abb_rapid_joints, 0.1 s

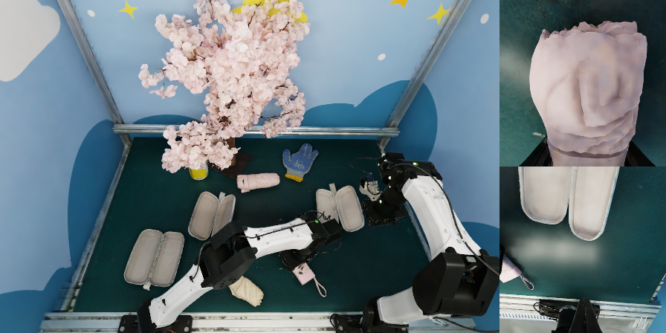R joints 0 85 79 -83 -1 -13, 248 -322 173, -1 0 -100, 15 -99 0, 0. L joints -66 137 113 -67 -7 -96, 197 -103 14, 8 6 -99, 51 -86 -2, 57. Camera -122 67 891, 63 -3 -78, -1 -100 3
T_ROB_R: MoveAbsJ [0.0,85.3,78.7,-83.1,-0.6,-12.8], vmax, fine, tool0;
T_ROB_R: g_MoveTo 0.0;
T_ROB_L: MoveAbsJ [-65.6,136.7,113.1,-67.3,-6.7,-95.8], vmax, fine, tool0;
T_ROB_L: g_MoveTo 57.2;

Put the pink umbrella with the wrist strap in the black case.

T_ROB_L: MoveAbsJ [-65.7,136.4,113.0,-67.3,-7.0,-96.0], vmax, fine, tool0;
T_ROB_L: g_MoveTo 44.5;
